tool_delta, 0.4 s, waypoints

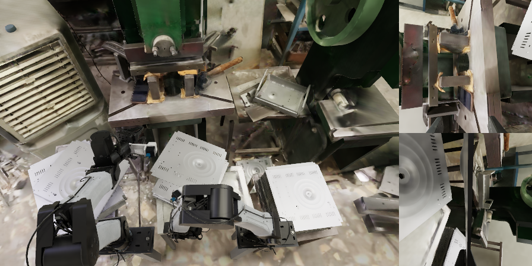R 37 885 296, 31 36 88, 25 -93 29, 2. L -211 721 462, 43 34 83, 3 92 -39, 44. Camera 880, 1 84 54, 100 -1 0

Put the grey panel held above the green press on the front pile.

R487515505500493485498 L500499500501500500499
